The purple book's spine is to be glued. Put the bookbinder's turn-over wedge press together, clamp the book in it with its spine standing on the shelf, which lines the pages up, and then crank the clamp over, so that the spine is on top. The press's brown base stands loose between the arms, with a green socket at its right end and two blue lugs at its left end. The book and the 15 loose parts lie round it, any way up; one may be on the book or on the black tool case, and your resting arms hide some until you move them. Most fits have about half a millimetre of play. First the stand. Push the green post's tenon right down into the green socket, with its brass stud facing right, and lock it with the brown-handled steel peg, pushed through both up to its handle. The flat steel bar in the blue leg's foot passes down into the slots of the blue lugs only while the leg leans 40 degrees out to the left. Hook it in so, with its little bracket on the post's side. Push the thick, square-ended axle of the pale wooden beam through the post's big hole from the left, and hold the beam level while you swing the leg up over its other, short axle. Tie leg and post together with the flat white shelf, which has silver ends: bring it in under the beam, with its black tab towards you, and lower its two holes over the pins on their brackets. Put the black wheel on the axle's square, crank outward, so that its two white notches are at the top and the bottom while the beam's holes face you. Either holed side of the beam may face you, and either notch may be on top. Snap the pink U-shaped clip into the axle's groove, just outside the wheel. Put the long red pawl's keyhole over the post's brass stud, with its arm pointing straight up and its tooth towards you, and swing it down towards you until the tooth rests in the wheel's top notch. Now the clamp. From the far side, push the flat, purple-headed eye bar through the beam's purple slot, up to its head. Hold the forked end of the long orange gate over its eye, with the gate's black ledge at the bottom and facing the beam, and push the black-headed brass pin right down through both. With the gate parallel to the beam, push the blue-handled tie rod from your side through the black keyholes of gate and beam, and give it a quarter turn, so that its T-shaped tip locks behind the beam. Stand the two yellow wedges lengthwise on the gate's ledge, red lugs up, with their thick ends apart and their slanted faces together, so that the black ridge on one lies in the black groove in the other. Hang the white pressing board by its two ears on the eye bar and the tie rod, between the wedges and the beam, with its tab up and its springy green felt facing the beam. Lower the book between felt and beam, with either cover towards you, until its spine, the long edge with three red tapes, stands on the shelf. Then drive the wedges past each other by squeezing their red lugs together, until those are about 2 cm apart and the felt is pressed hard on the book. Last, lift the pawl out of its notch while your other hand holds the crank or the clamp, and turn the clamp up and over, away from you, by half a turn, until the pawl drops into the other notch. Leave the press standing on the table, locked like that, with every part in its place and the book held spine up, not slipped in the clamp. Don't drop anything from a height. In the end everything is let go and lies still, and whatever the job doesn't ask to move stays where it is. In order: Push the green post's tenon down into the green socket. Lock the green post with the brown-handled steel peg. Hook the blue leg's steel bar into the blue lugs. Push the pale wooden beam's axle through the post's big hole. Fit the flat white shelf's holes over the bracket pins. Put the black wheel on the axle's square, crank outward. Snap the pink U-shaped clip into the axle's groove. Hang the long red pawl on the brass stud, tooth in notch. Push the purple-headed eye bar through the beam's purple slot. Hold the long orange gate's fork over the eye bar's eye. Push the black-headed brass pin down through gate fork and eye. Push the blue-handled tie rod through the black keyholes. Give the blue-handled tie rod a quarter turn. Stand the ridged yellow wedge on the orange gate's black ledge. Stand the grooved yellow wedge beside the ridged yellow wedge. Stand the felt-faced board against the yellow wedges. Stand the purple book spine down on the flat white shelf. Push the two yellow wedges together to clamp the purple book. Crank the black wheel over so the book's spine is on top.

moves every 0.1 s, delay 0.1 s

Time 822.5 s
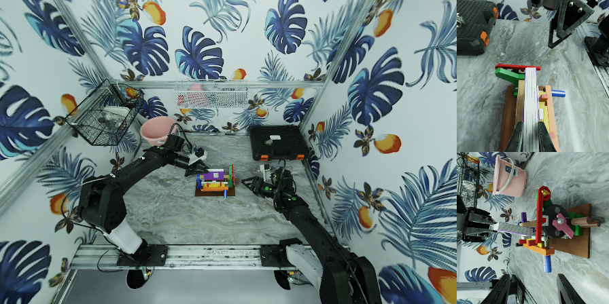C552 R518663332421539548547588506050 L473658346586551495500489401016

L501510501
L501510502
L501509502
L501508503
L501507503
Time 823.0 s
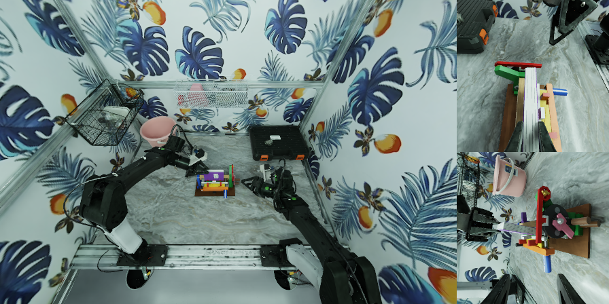C552 R518663332421539548547588506050 L474659347586551495500490401016

L500506503
L500505503
L501504502502501499490
L501504501503501499490
L502505499505501499490
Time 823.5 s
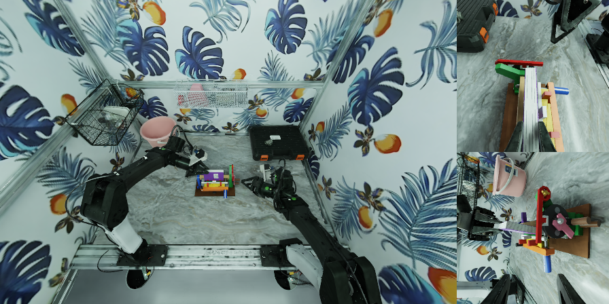C552 R518663332421539548547588506050 L473660347586551495500490400016

L502506497506501499490
L502504496508501499490
L503499496510501499490
L502497496511501500490
L502498496511501501490
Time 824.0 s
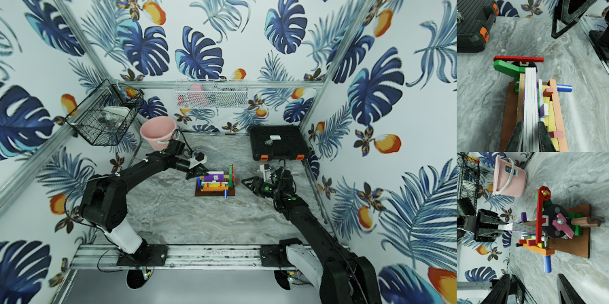C552 R518663332421539548547588506050 L473663346586550498500495400016

L502500496511501501490
L502501496511501501490
L502502497510501501490
L503503497510501501490
L503504497509501501490
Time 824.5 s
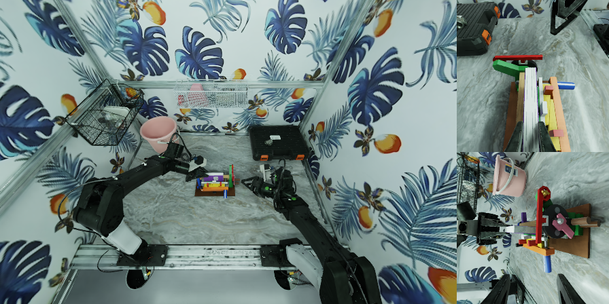C552 R518663332421539548547588506050 L473665345586551501500502400016

L503504497510500501490
L503501498508500501490
L503498499507500501490
L503496500505501501490
L503496499505501501490
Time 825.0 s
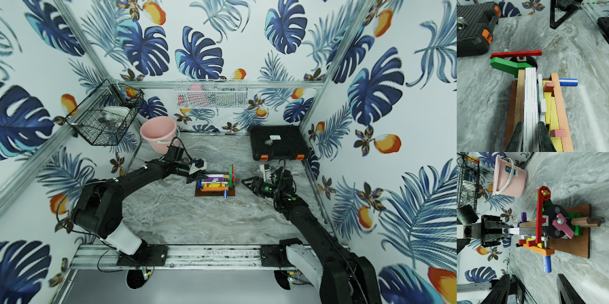C552 R518663332421539548547588506050 L473667345586551504500507400016

L502496499504501501490
L502496499504501501490
L502496500504500500490
L501496500503500500490
L500498500
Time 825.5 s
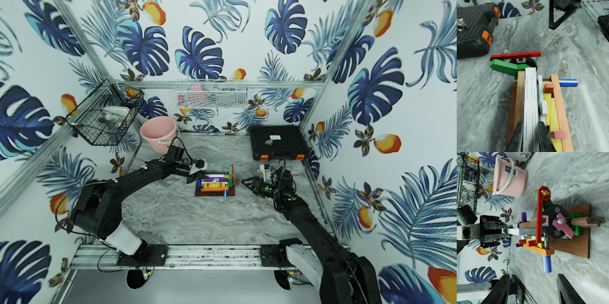C552 R518663332421539548547588506050 L474666344586551504499510401016

hold
hold
hold
hold
hold
